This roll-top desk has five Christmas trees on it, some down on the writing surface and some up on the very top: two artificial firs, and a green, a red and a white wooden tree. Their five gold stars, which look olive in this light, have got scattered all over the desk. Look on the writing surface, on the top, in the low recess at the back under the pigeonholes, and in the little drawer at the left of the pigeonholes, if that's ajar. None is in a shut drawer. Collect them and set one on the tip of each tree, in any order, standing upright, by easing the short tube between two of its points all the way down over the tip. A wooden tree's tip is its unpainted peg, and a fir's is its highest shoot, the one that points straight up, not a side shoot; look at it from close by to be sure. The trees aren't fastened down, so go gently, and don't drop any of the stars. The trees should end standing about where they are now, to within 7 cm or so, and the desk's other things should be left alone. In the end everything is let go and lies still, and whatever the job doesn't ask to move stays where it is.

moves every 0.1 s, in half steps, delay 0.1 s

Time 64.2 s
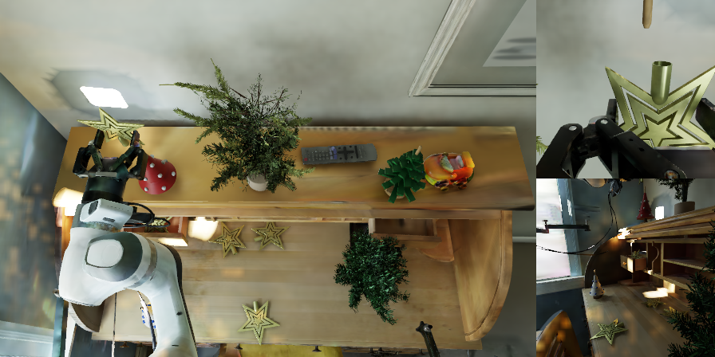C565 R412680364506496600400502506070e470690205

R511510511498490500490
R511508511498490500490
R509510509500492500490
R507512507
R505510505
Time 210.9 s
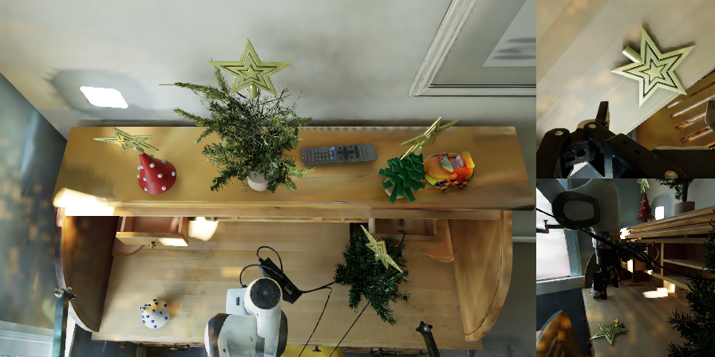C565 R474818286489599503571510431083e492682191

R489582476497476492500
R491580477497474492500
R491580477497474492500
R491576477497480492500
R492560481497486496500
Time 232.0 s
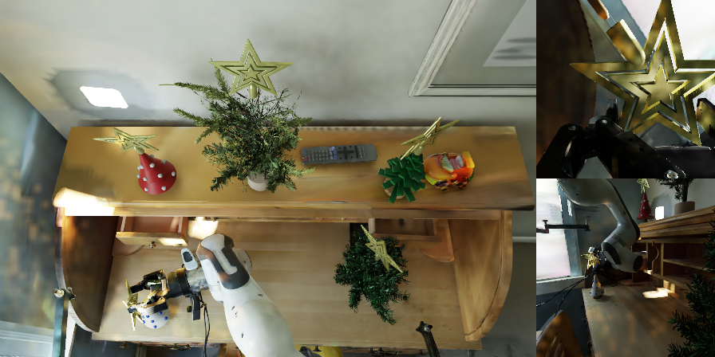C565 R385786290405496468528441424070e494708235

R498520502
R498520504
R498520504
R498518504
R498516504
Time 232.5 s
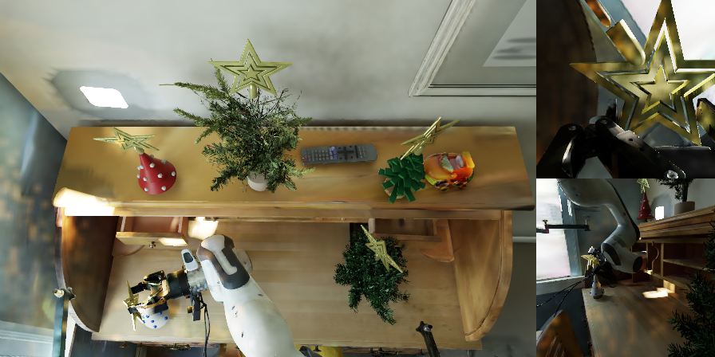C565 R385787289405496468528441424070e494708235

R498514504
R498514504
R498512504
R497510506
R497506506
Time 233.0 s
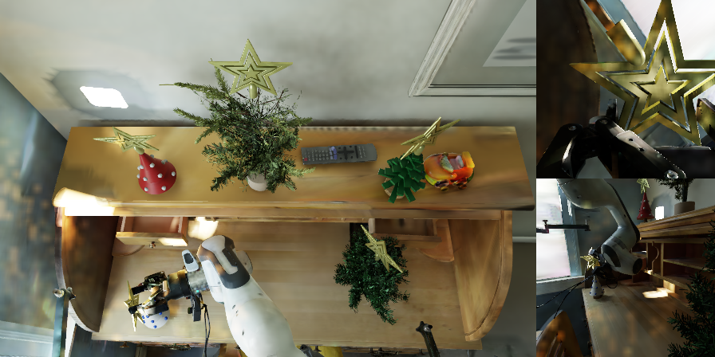C565 R385789289405496468528441424070e494709236

R498502504
hold
hold
R501498496
R501500496
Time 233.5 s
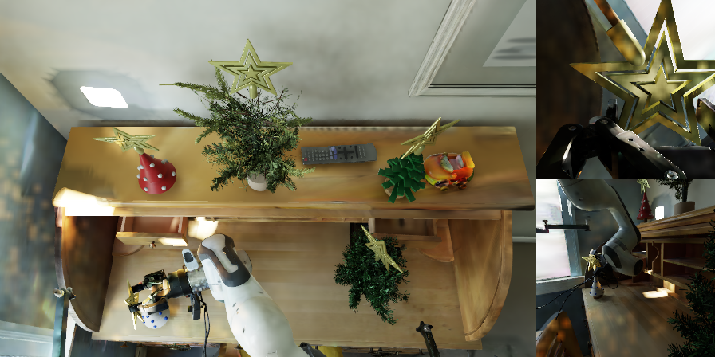C565 R385789290405495468529442424070e494710237

R502500496
R502498496
R502498498
R502498498
R502498498
R502508496
R502516496
R502520496
R501518496
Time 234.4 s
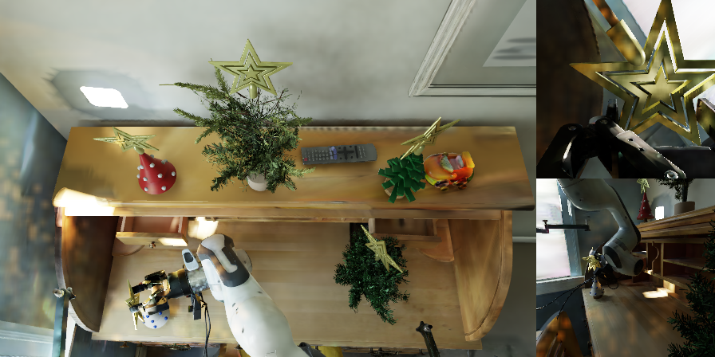C565 R385791290406496467529442424070e494711237

R500520498
R500520498
R500522500
R500524500
R500522502
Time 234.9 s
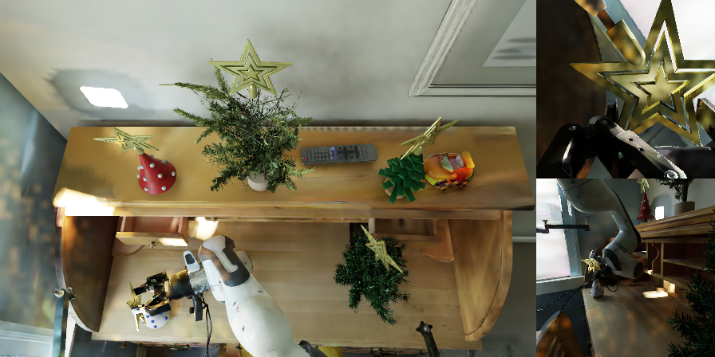C565 R386793289406496467529441425070e494712238

R498516502
R498512504
R498508504
R498506504
R498506502
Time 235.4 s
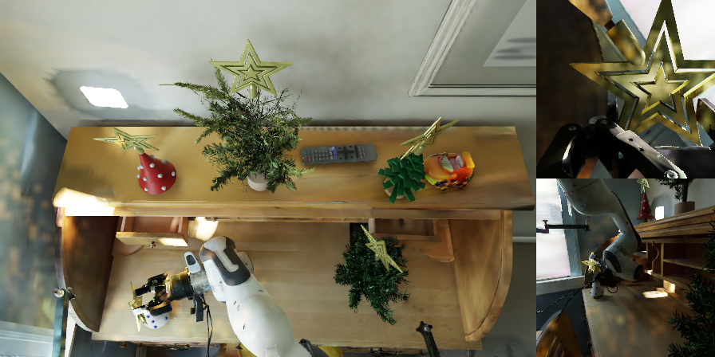C565 R386795289406496467529441425070e494713239

R498506502
R498504502
R498504500
R500504500
R500504500
R500504500
R500504500
R500504500
R500504500
R500504500
R500502500
R500500500
R500500500500500498514
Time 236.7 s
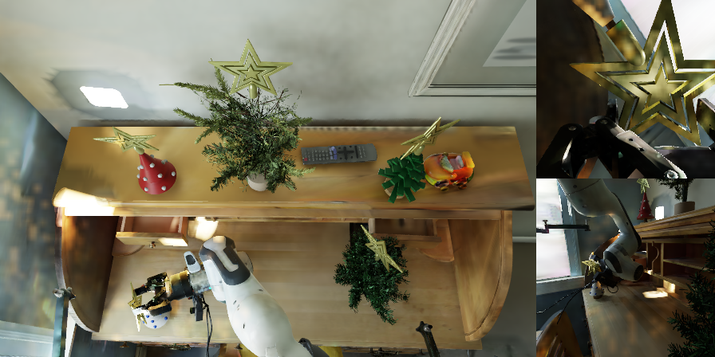C565 R386795290406496467529442424070e494714239

R500500500500500498514
R500500500500500498514
R500496500500500500507
R500488502
R500486502
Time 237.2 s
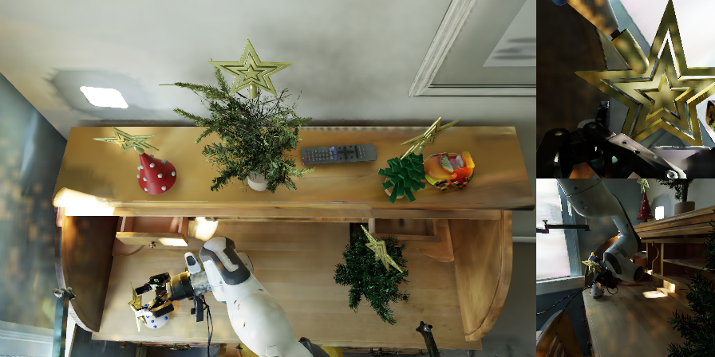C565 R386797289406496467529441424083e494714240

R500486502
R500486500
R500490498
R502492498
R504494499
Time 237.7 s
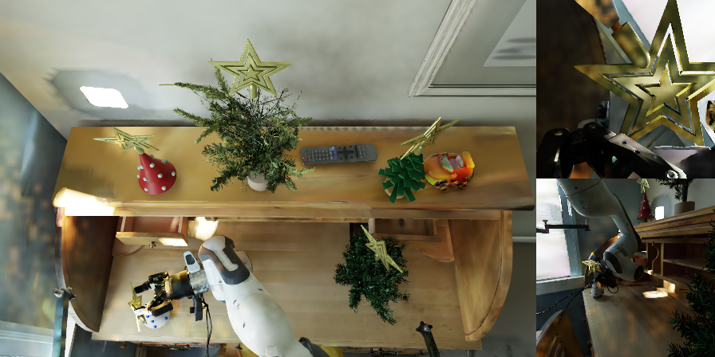C565 R385796290406496467529442424083e494714240

R512494500
R522496503
R536496505
R546498506
R556498507
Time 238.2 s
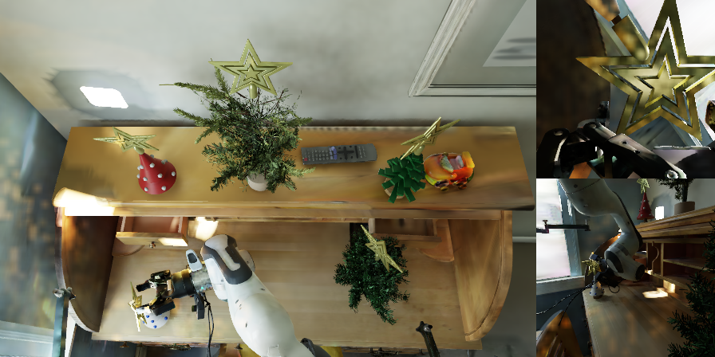C565 R388795292405496468529443423083e495714239

R557500509
R558498507
R552498507
R544496504
R536498503
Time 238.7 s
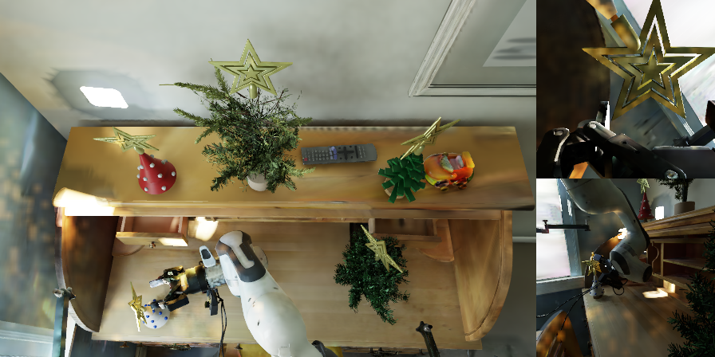C565 R398794294405496468528443423083e499713239

R530498502
R526498499
R524498501
R524498501
R524498501
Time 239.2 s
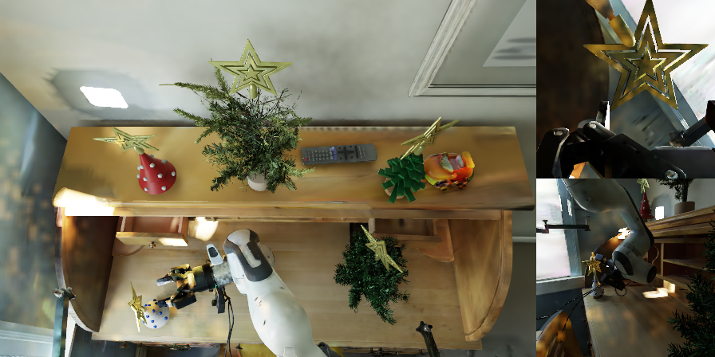C565 R402794295405496468528442423083e501713239

R520498501
R514498500
R508500499
R504500499
R504500497
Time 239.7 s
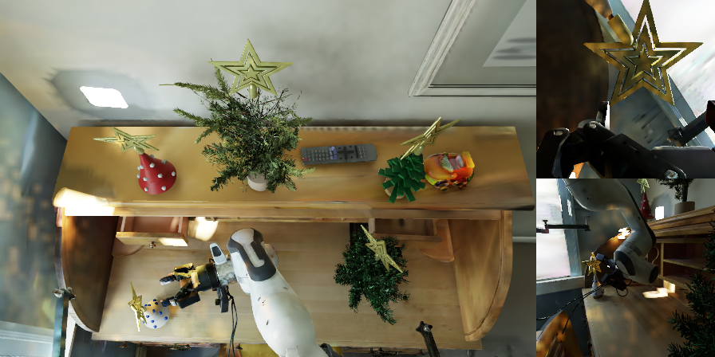C565 R404794295405496468528442423083e501713239

hold
hold
hold
hold
R496502499
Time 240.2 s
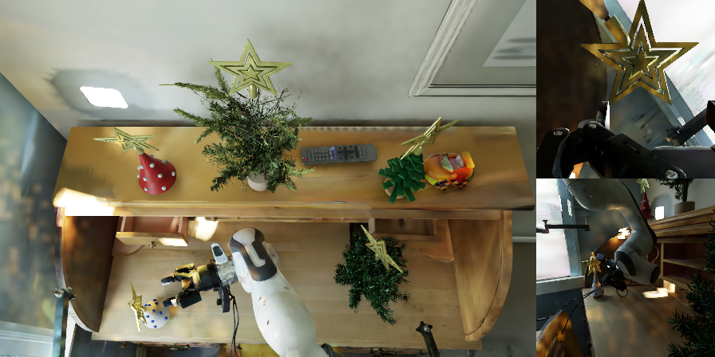C565 R405794295406496467529442424083e501713239

hold
hold
hold
hold
hold
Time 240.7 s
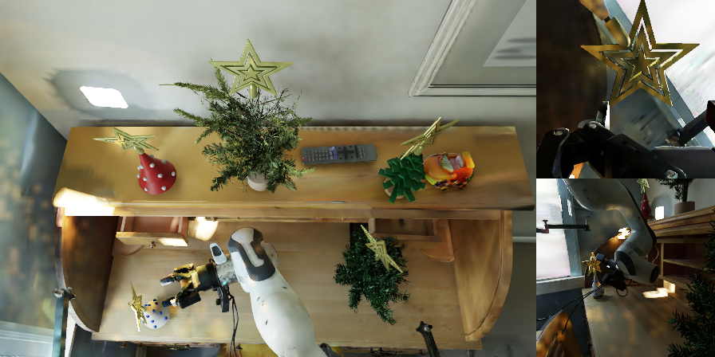C565 R405794295406496467529442424083e501713239

hold
hold
hold
hold
hold
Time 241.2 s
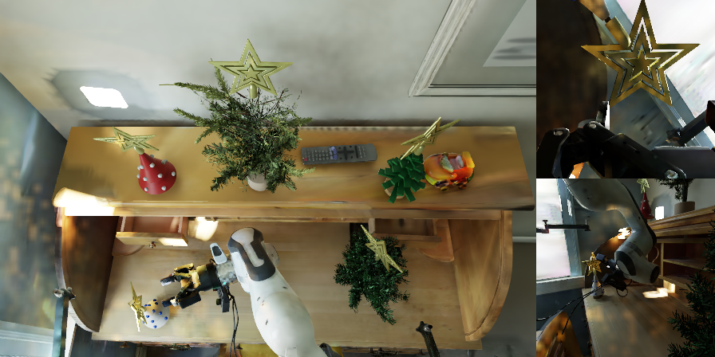C565 R405794295406496467529442424083e501713239

hold
hold
hold
hold
hold
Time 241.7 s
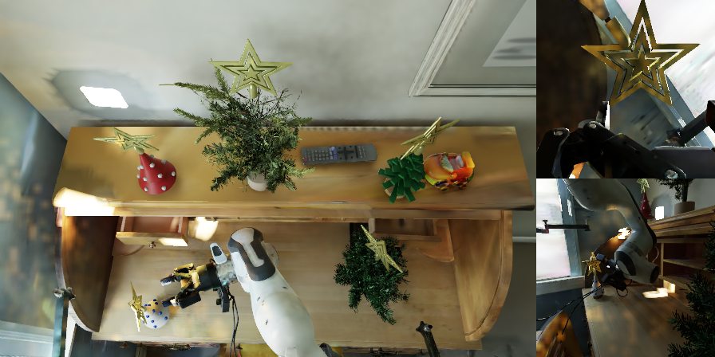C565 R405794295406496467529442424083e501713239

done
